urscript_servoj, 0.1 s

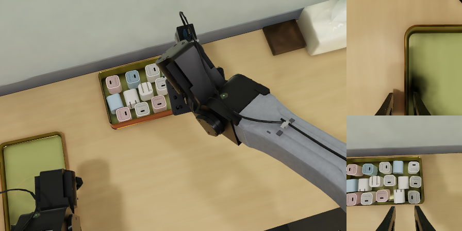R joints 28 98 72 -32 16 25, 398 -73 132, 57 -2 -82, -3 -100 0, 29. L joints -7 80 34 -45 -20 -94, 186 265 18, 1 35 -94, 100 -6 -1, 28. Camera 111 41 838, 31 -9 -95, -28 -96 0
servoj([0.4836, 1.7119, 1.2502, -0.5631, 0.2860, 0.4331]) # right
rq_move(176) # right
servoj([-0.1280, 1.4025, 0.5878, -0.7902, -0.3534, -1.6442]) # left
rq_move(177) # left

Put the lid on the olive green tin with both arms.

rq_move(178) # right
servoj([-0.1302, 1.4015, 0.5842, -0.7795, -0.3510, -1.6373]) # left
rq_move(178) # left
